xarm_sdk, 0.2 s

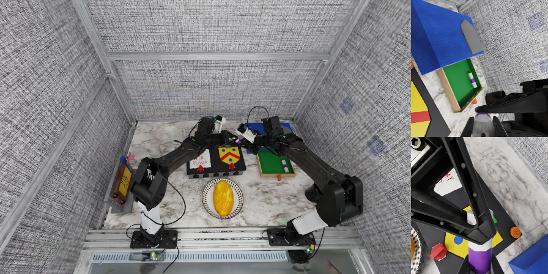R 367 -106 226, 44 59 -67, 86 -48 14, 19. L 382 -66 246, 29 -90 -32, -37 -42 83, 18. Camera -133 81 889, 63 -1 -77, -1 -100 0
right.set_servo_cartesian([367.3, -105.7, 226.3, 168.0, -46.5, 69.6])
right.set_gripper_position(172)
left.set_servo_cartesian([381.8, -66.4, 245.8, 111.1, -27.2, 8.1])
left.set_gripper_position(168)

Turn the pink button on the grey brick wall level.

right.set_servo_cartesian([367.8, -105.9, 227.1, 168.0, -46.6, 69.7])
right.set_gripper_position(0)
left.set_servo_cartesian([381.3, -66.5, 243.6, 111.2, -26.7, 8.1])
left.set_gripper_position(0)
